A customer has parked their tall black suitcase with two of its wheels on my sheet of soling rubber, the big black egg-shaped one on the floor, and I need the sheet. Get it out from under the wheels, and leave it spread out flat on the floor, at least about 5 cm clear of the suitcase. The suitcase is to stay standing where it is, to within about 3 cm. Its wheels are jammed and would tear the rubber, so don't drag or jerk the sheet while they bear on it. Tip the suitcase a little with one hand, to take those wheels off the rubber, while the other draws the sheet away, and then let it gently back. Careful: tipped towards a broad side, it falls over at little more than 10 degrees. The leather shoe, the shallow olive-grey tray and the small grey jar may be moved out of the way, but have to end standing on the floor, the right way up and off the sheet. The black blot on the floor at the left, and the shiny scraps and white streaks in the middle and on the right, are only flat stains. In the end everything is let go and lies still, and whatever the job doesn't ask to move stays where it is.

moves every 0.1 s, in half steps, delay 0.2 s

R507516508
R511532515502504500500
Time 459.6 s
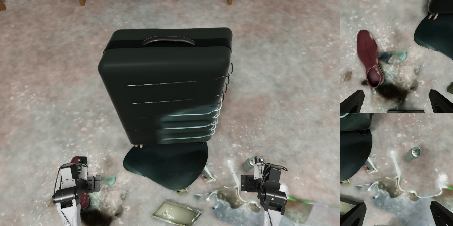C562 R588783315500588547600501499092 L406785315500589545600501499092

R524564530504508500500
R535580546510510497500
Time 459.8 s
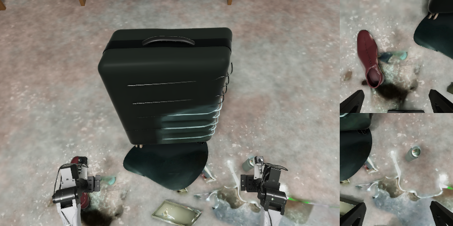C562 R588786315499589546600501499092 L406785315500589545600501499092

R548590559516514497500
R553590572524516494500
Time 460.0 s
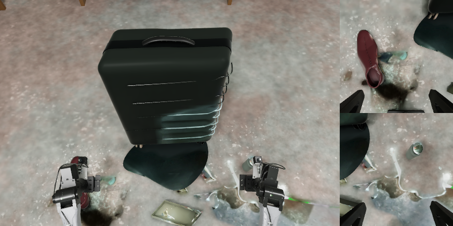C562 R590795317499591542600502497092 L406785315500589545600501499092

R558590582528518492500
R560592588528518492500
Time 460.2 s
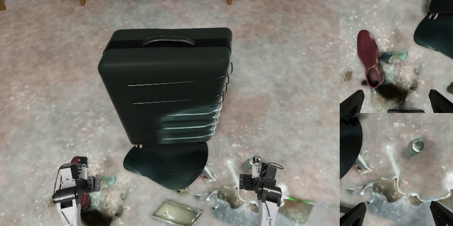C562 R593806320500591542600503494092 L406785315500589545600501499092

R560586590526518492500
R560584586524518492500
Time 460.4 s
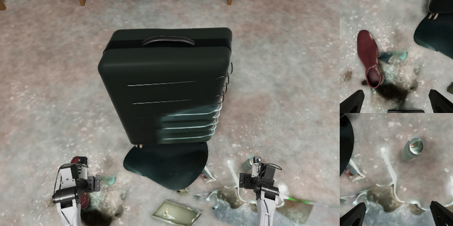C562 R595815324502589545600502491092 L406785315500589545600501499092

R551558571522514492500
R544536557520512493500
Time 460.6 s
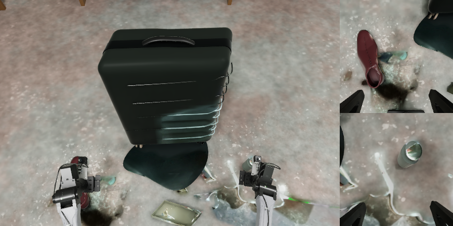C562 R599824329504588547599502488092 L406785315500589545600501499092

R533508542518510493500
R524500528514508495500
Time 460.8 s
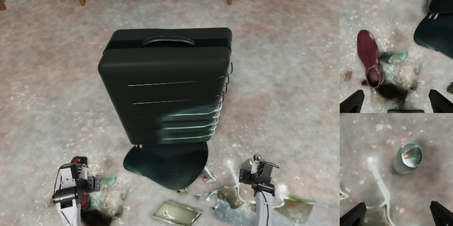C562 R601829333505587549599502486092 L406785315500589545600501499092

R519498515508508497500
R515502509504506498500
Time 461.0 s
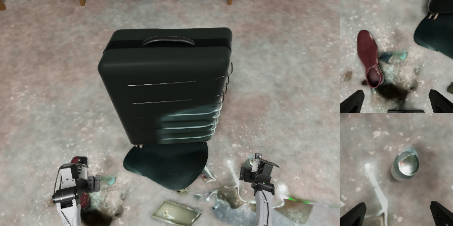C562 R602828335507585552599501485092 L406785315500589545600501499092

R514504505502506498500
R514504503502506498500
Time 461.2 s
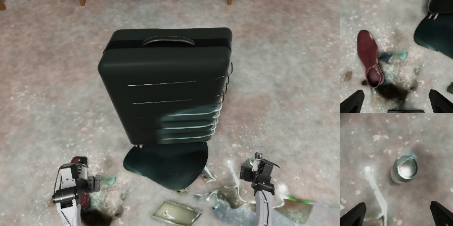C562 R602828336507584553599501485092 L406785315500589545600501499092

R512504501
R508504499
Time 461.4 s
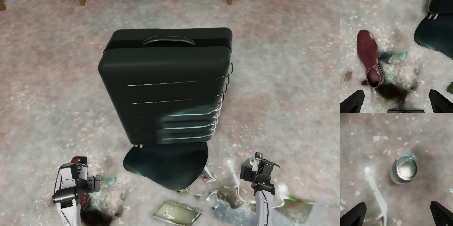C562 R603828336508584554599501484092 L406785315500589545600501499092

hold
hold
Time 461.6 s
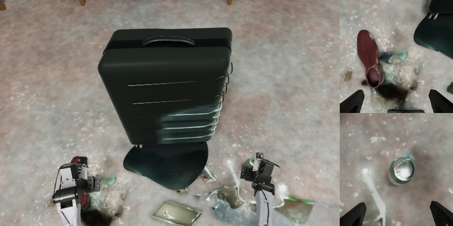C562 R604828336509584554598500483092 L406785315500589545600501499092

hold
hold
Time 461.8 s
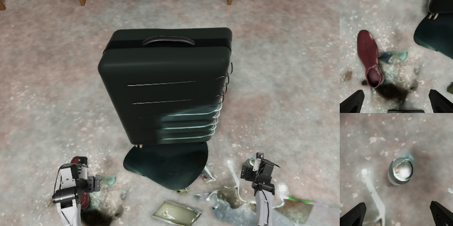C562 R604829336510584554598500482092 L406785315500589545600501499092

hold
R501516510
R504532522
R509558539
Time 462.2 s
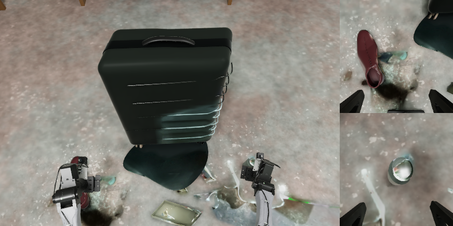C562 R604829337510584554598500482092 L406785315500589545600501499092

R512574553
R510574561
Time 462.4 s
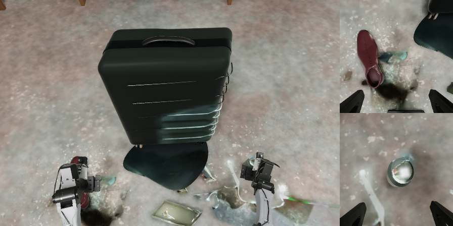C562 R605834338509585552598501482092 L406785315500589545600501499092

R511568565506498498500
R508546560510498497492
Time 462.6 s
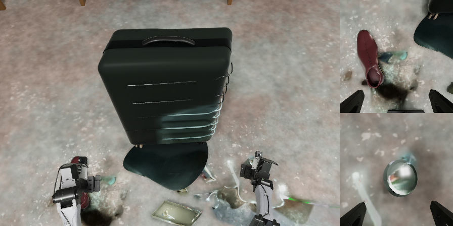C562 R606842342509586550598501481092 L406785315500589545600501499092

R506530552510498497492
R501504542512498497460
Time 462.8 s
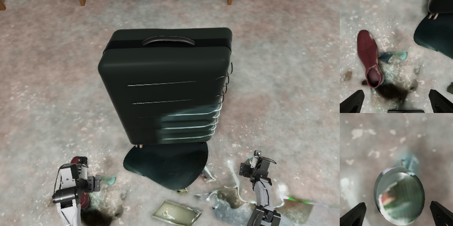C562 R608849345509587549598501481089 L406785315500589545600501499092

R498490532510498497460
R496482524508496497461
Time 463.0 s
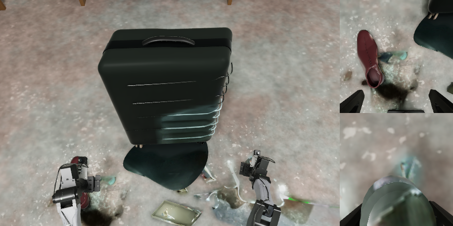C562 R608852347509586550598501480067 L406785315500589545600501499092

R493486521506496498478
R493486519506496498479
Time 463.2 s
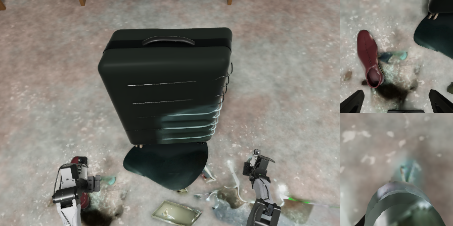C562 R609851348509585551598501480049 L406785315500589545600501499092

R493486519506496498479
R493486519504496498479
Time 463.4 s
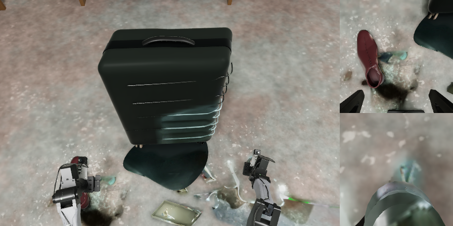C562 R609851348509585552598501480049 L406785315500589545600501499092

R495488514
R499490512
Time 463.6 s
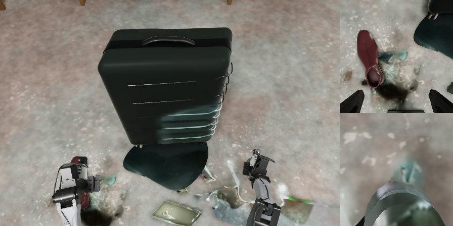C562 R608851348509585552598501481049 L406785315500589545600501499092

R500494504
hold
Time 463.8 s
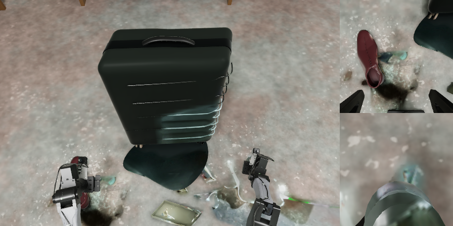C562 R608850350509584553598501482049 L406785315500589545600501499092

hold
R500482500
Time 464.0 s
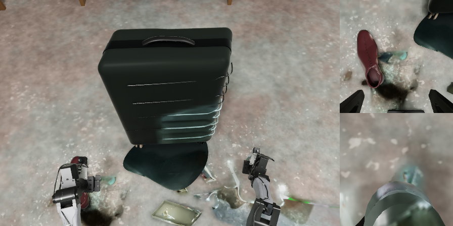C562 R608850350510584553598501482049 L406785316500589545600501499092

R500464502
R505432516
R506408524
